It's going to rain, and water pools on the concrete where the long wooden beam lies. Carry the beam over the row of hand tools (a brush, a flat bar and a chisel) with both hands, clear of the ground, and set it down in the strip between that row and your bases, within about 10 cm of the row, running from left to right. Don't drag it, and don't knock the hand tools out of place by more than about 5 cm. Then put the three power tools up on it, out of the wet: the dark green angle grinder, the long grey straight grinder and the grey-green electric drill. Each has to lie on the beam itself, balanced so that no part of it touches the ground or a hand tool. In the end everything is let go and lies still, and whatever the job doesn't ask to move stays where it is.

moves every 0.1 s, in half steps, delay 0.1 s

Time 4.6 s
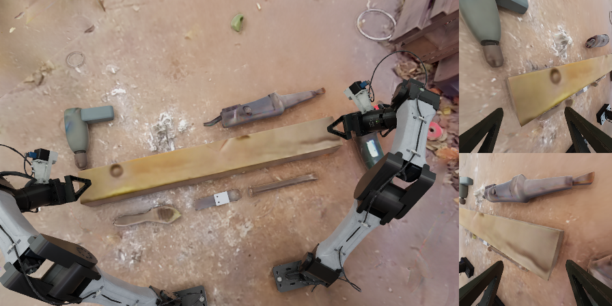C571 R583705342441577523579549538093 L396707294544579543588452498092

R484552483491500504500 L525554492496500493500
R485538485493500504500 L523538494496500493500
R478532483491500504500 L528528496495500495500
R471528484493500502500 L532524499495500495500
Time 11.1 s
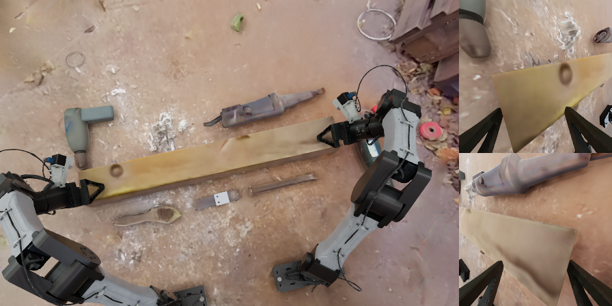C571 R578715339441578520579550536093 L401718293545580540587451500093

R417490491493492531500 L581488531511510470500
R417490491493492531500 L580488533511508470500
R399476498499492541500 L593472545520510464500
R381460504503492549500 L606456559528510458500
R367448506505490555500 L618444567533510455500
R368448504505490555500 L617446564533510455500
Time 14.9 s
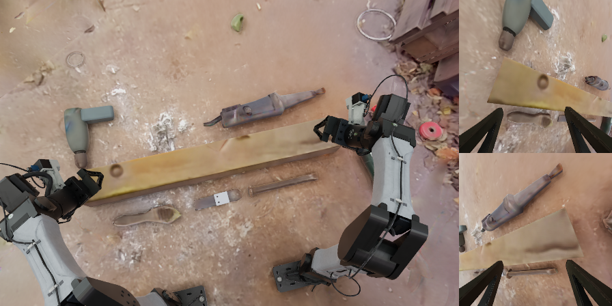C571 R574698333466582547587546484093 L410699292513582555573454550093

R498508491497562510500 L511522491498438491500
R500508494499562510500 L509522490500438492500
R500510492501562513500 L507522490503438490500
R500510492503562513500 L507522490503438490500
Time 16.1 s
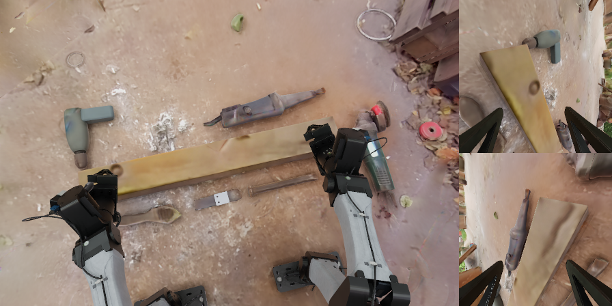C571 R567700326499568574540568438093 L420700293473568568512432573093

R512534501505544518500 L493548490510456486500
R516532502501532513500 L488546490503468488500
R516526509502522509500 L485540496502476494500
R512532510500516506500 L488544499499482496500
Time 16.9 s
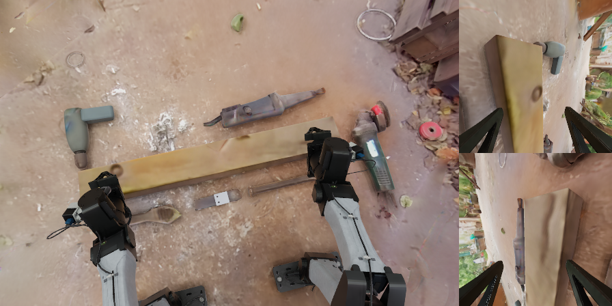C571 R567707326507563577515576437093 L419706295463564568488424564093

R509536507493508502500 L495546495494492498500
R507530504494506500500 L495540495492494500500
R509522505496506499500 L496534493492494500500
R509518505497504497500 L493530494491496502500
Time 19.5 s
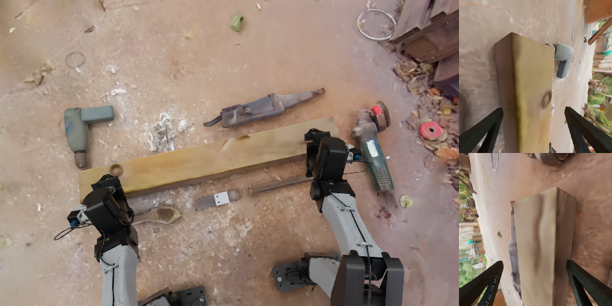C571 R568712327510565575511574434093 L418712294461566564484426566093

hold
R497498512 L498498514502502501500
R493494525504498501500 L495494526
R489478532510498501500 L495476534508502502500
R489464530514496502500 L490448543517504505500
R485448539517494505500 L488426549523504507500
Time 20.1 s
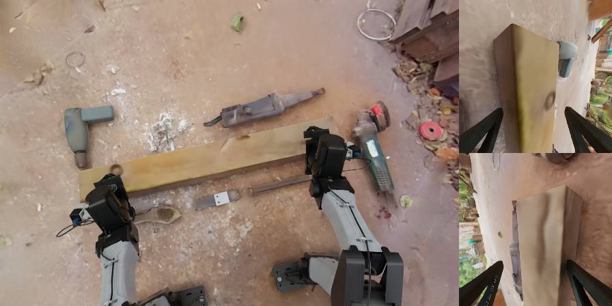C571 R568712329510565575512574434093 L419714296462567564485427567093

R482436549519494505500 L491426547519504505500
R484434550517494505500 L488424549515502504500
R482434549515494504500 L488424551513502504500
R481434546512494503500 L487424553513502504500
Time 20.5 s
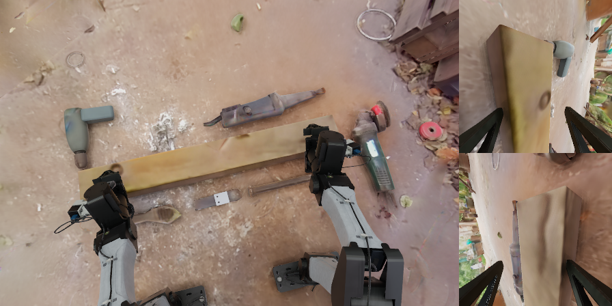C571 R568711330510566574512573433093 L419713297463568564485428568093

R480434548510494503500 L487422554513502504500
R480430550512494503500 L486420558513502504500
R478430554512494503500 L485416562513502504500
R478428556512496503500 L483414566513502504500
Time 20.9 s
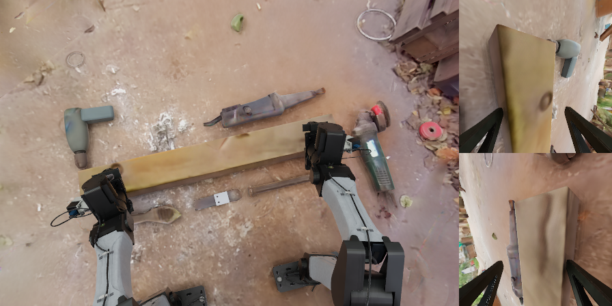C571 R568711332511571569512568428093 L418713298464573559483433572093

R477428558512496501500 L483414568515500506500
R477430558512496503500 L482414570515500506500
R480434557512496503500 L480416571515500504500
R480438557512496503500 L480418571515500504500
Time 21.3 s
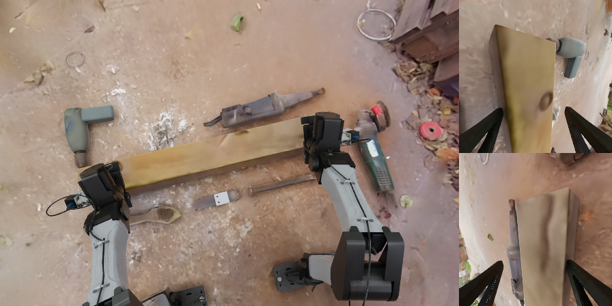C571 R567708336512576564514562423093 L418712301466578552482440578093

R480442555512496503500 L480422569517500505500
R483446547513498504500 L482424564519500505500
R483450545513498504500 L484428564519500505500
R483454545512498503500 L482432564517500505500
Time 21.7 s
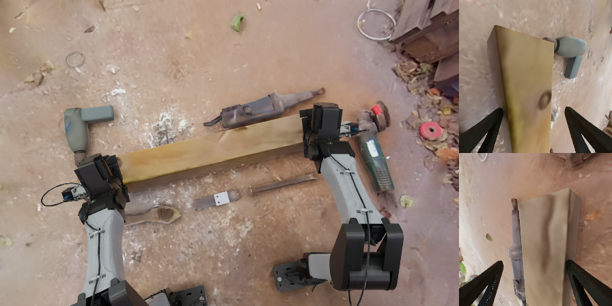C571 R566706339513578561515559421093 L417710304467581549482444581093

R483456547510498503500 L482432564517498505500
R483458545512498503500 L483434562517498505500
R484460543512498503500 L483438560519498505500
R485464539511498505500 L484440556519498505500
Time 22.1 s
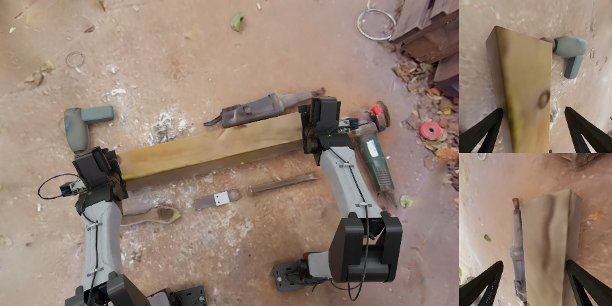C571 R565705341513580559516557419093 L417709306468583546482447583093

R486468535513498506500 L485444552520498504500
R487470530513498506500 L486448548520498504500
R488474528513498506500 L487450546520498504500
R488474528513498506500 L487450546522498504500
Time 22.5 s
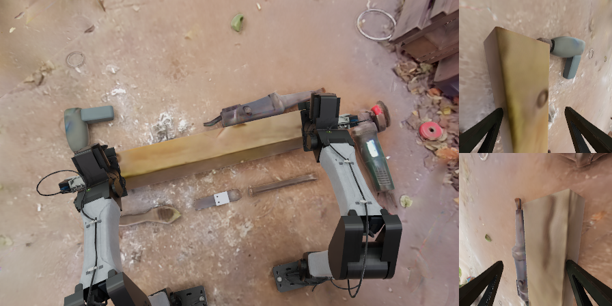C571 R565704343513580559516557419093 L416708308467583546482447583093

R488474528513498506500 L487450546522498504500
R488474528511498505500 L488452544520498504500
R489474526511498505500 L488452544520498504500
R488474528513498506500 L488452544522498504500
R489474526513498506500 L488452544520498504500
R489474526513498506500 L488452544520498504500
R489476526511500505500 L488448544519496505500
R489476524512500503500 L488446542519496505500
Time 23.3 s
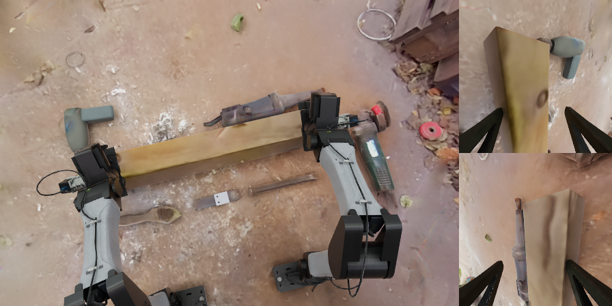C571 R565704343513580558516556419093 L416708308467583546482447583093

R488472528512500503500 L486444544519496505500
R487470532513500504500 L485442546521496506500
R488466536513500504500 L485442548521496506500
R487466538513500506500 L485442548521496506500
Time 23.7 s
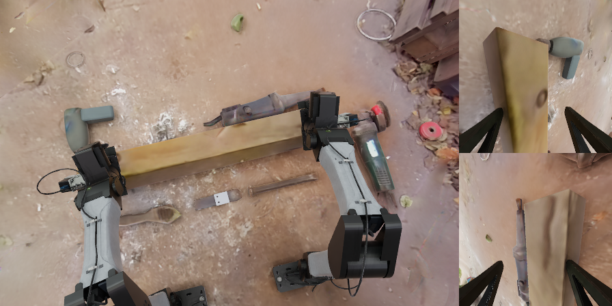C571 R565703343514580559516557419093 L416707308466582546483447583093

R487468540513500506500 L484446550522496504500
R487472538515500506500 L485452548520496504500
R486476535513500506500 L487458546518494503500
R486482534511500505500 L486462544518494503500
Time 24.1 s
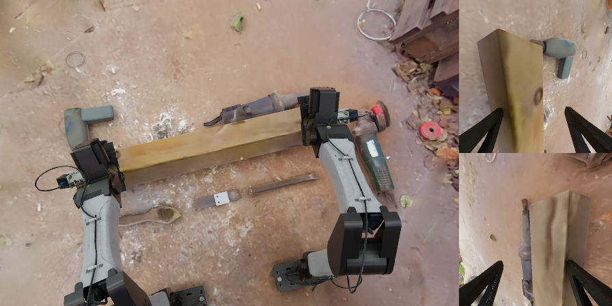C571 R564701346514578561515559421093 L416704311465580548484444581093

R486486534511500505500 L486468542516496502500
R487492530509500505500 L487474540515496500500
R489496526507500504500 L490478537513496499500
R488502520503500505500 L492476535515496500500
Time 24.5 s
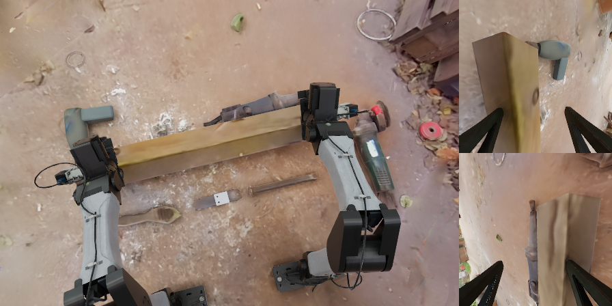C571 R564698350514575565515563424093 L414703313463579549484442580093

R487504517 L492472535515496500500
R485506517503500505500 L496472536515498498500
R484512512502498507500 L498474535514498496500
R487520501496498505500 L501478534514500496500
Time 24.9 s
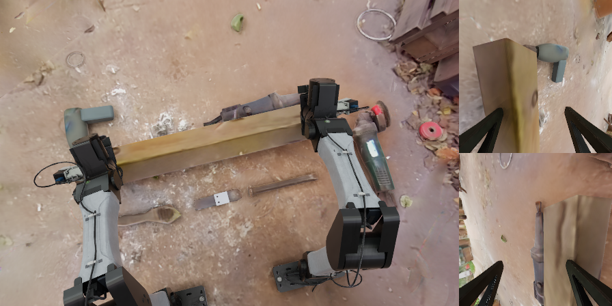C571 R563696353514573567514566426093 L413702314461578549484442580093

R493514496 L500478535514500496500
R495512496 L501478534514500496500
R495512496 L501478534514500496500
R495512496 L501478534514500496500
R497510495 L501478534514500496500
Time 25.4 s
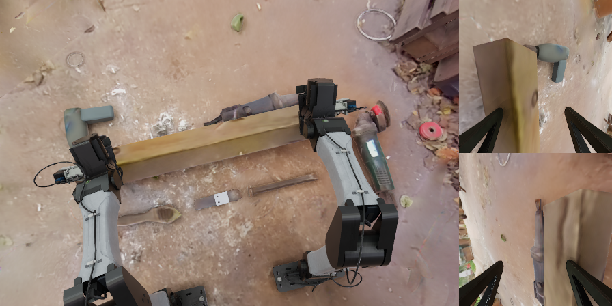C571 R563697353514573567514566426093 L413702314461578549484442580093

R497510495 L501478534514500496500
R497510495 L501478534514500496500
R499510496 L501478534514500496500
R499510496 L501478534514500496500
R499510496 L501478534514500496500
R499508496 L501478534514500496500
R499508496 L501478534514500496500
R499508496 L501478534514500496500
R499508496 L501478534514500496500
R499508496 L501478534514500496500
R499508496 L501478534514500496500
R499508496 L501478534514500496500
R499508496 L501478534514500496500
R500494500494498500500 L501478534514500496500
R499482502490494499500 L501478534514500496500
R507484483492494498500 L500478535514500496500
R514488466 L502476538516500496500
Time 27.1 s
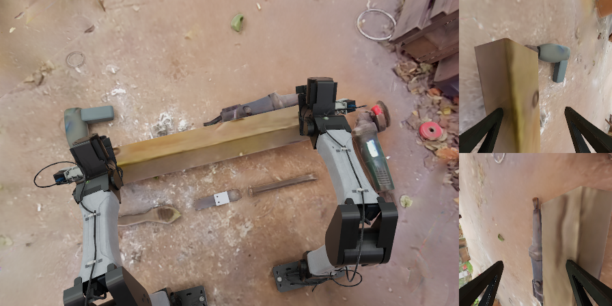C571 R562697353513576564514563423093 L413703313461578548484443580093

R518512451504496499500 L502474538516500496500
R516532444 L501472542518500497500
R514530458 L500468546522500496500
R514540466498498499500 L500462550524502496500
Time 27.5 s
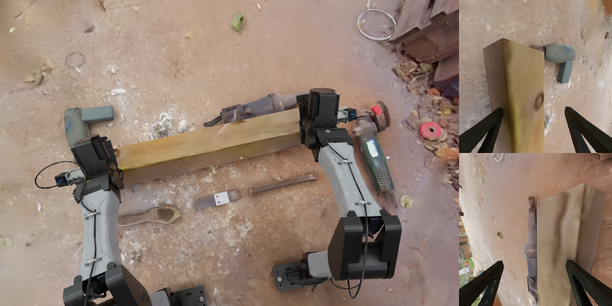C571 R563700347511574566515565425092 L413705311461581544483447583093

R514542471 L499454556528502497500
R516538473501500498500 L500446558530502498500
R517538476 L499436564535502500500
R516536482 L497430568537504500500
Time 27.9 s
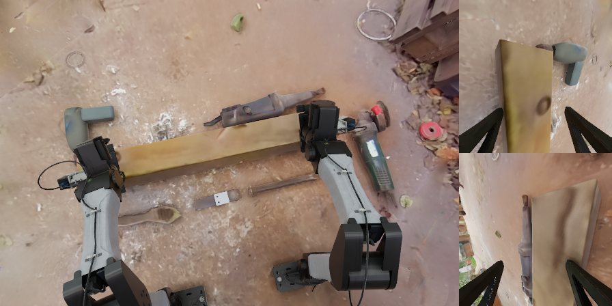C571 R563704342510572568515567427092 L414709309462584539481452586093

R515538483 L499426570539504501500
R515538485494500498500 L498420574542504499500
R516536488 L497412578544504500500
R516534488 L495404584545504502500
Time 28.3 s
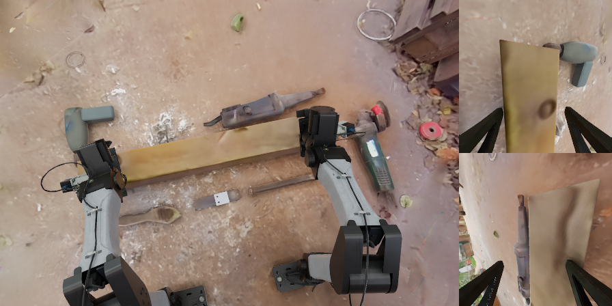C571 R563706340510573568515566427092 L414712307462586535480455587093

R515540485496500499500 L495402584547504503500
R516544486 L497402584547504503500
R516544486490500497500 L497402584545504502500
R516544488488502497500 L495402584545504502500
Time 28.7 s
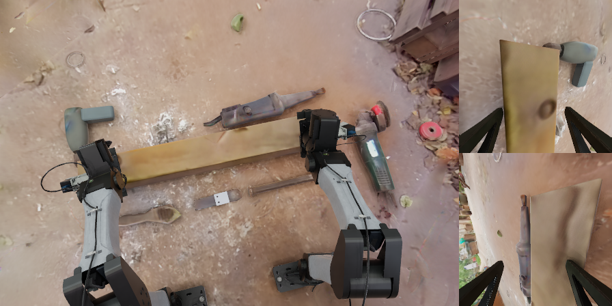C571 R564706340509569571515570430092 L414712307462586535480455587093

R516544488488502497500 L495402584548504501500
R516544488488502497500 L495402584547504503500
R516544488487502496500 L497402584547504503500
R516544488487502496500 L497402584545504502500
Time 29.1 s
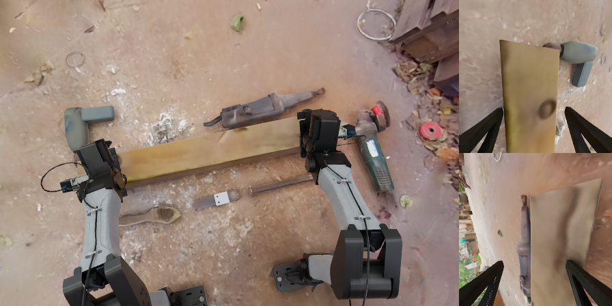C571 R564706340509569572515570430092 L414712307462586535480455587093

R516544488488502497500 L495402584548504501500
R516544488488502497500 L495402584547504503500
R516544488487502496500 L497402584547504503500
R516546488487502496500 L495404584545504502500
R516544488487502496500 L495402584545504502500
R516544488487502496500 L497402584547504503500
R516544488487502496500 L500420566539504501500
R516544488487502496500 L503438547531504500500
R512522489490500499500 L506454529523504500500
R507502490494500500500 L509472513515502498500
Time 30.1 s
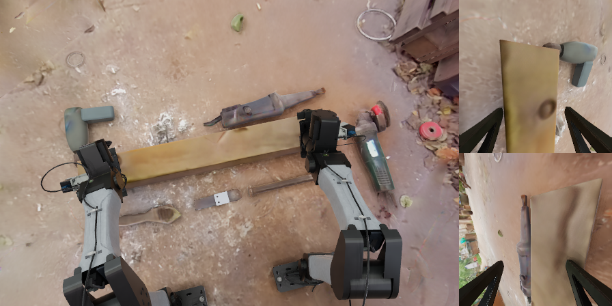C571 R564706340509569572515570431092 L414712307462585536480455587093

R500478492498500501500 L513486499509502498500
R495452496501498504500 L515500485503502497500
R503454488498500501500 L516504482
R514458487497504497500 L511502482499502496500
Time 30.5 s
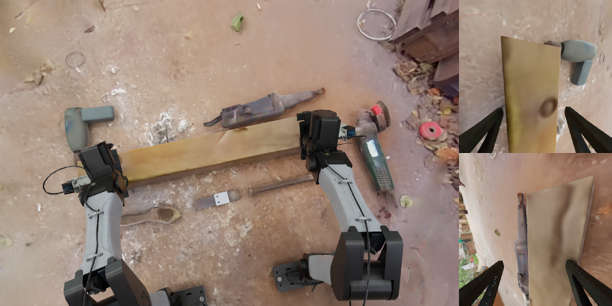C571 R563706338508573568515567427092 L415714306463585537481454587093

R524462482495506495500 L506496487
R529456485498506491500 L504492487503502497500
R533450493501506488500 L503496482
R536448498502506486500 L502496484504502495500
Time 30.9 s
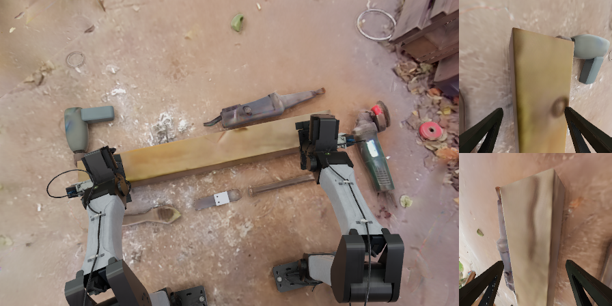C571 R563711330507583556515554417092 L417717304465587535481457588093

R536464512504506485500 L501494488
R533480524505506483500 L498494491502502494500
R531500530502504484500 L492486500
R529510531500504484500 L488482505501498498500
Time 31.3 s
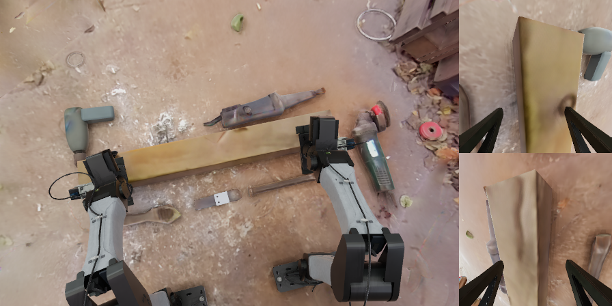C571 R564714327509587549515548413092 L419718302469588535482458589093

R524498532504504485500 L487478511
R522480541504504485500 L484474520502498501500
R521470550504504485500 L484476520
R519470551502502486500 L484480520
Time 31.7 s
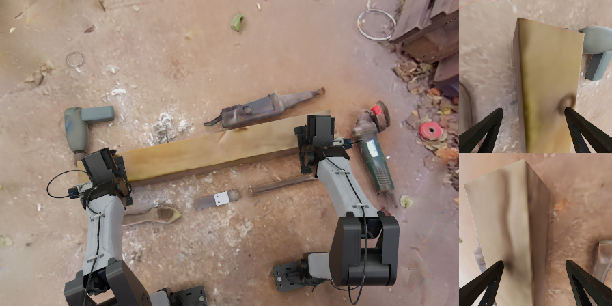C571 R565719329511589545515543411092 L419718303470589534482460590093

R515472542502502486500 L487480517
R514468539503502488500 L487480515
R512466537505502489500 L488482513502496501500
R512464537505502489500 L487482515
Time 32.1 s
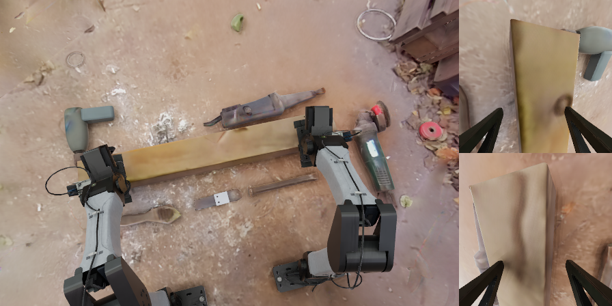C571 R565718333512590542516540410092 L418717304470589533482460590093

R512462537507502490500 L487482515
R512460537507502490500 L488482513
R514462533509502490500 L487482511
R514462531512502489500 L487482509
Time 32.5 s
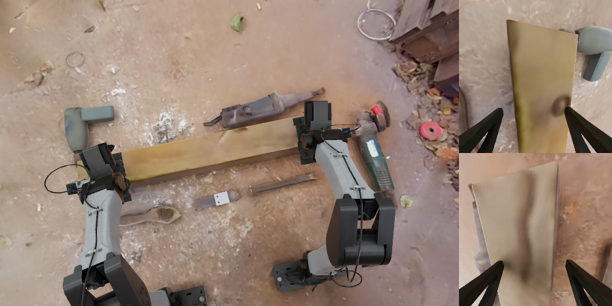C571 R564718335512591539516537409092 L418717305470589533482461590093

R515462529512502489500 L487482509
R515462527512502489500 L492486508
R515462529511502491500 L493494502
R515462527511502491500 L496498499
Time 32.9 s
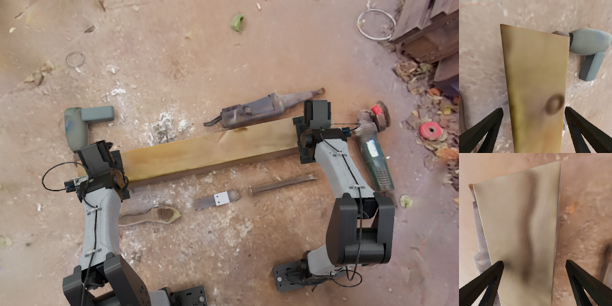C571 R564718335513591540516537409092 L417715306469589534482459590093

R512468522510502493500 L496500499
R509480511506500493500 L496498499
R505486505 L496498499
R502488507
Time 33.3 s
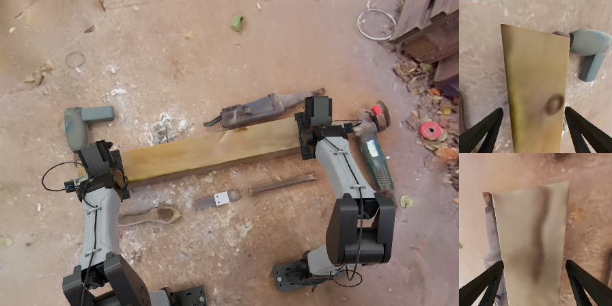C571 R566715337516589542517540410092 L417715306469589534482459590093

R501490504
R499494502
R498496501
R498496499
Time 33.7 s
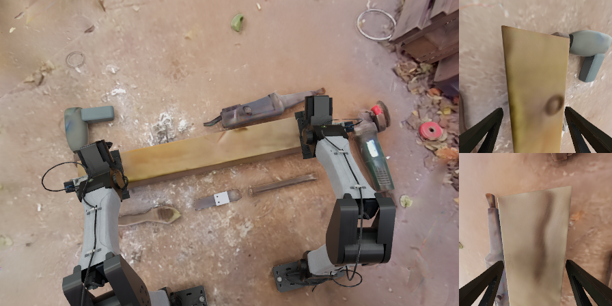C571 R566714338517589543518540410092 L417715306469589534481459589093

R498496499
R498496499
R498496499
R498496499
R500496500
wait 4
R494498513503500503500 L498498520502502499500
R489496526507500504500 L497496539
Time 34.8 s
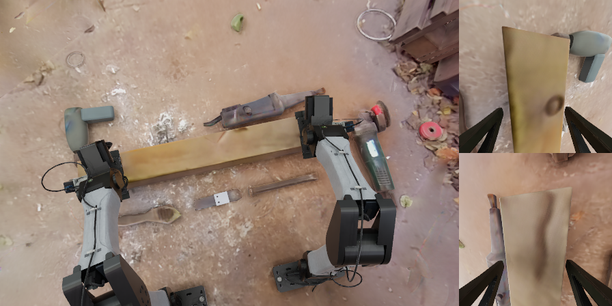C571 R566713338517588544518541410092 L416715306469589534481459589093

R487488530509498505500 L496488543506504500500
R486482534509498505500 L499482539512504501500
R485474539513498506500 L500470546518504503500
R483466545515498504500 L497460553522504504500
